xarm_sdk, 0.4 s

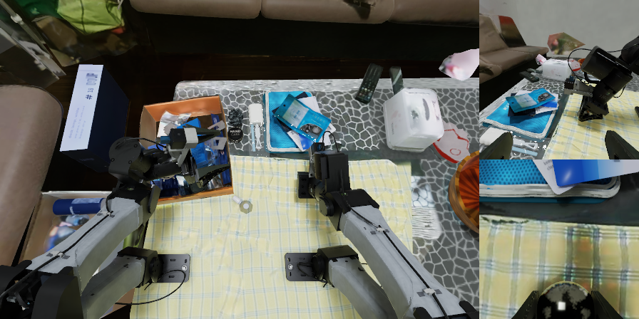R 239 -212 31, 47 0 -88, 0 -100 0, 47. L 257 36 218, 26 -97 -1, -97 -26 1, 84. Camera 51 -5 698, 36 -1 -93, -1 -100 0
right.set_servo_cartesian([238.7, -212.0, 31.1, 179.9, -27.9, -0.2])
right.set_gripper_position(435)
left.set_servo_cartesian([257.1, 35.9, 217.5, 112.6, -89.1, -7.5])
left.set_gripper_position(771)

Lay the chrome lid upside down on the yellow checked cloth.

right.set_servo_cartesian([234.4, -211.9, 26.8, 179.9, -27.1, -0.6])
right.set_gripper_position(391)
left.set_servo_cartesian([257.1, 35.9, 217.5, 110.2, -89.2, -5.1])
left.set_gripper_position(782)
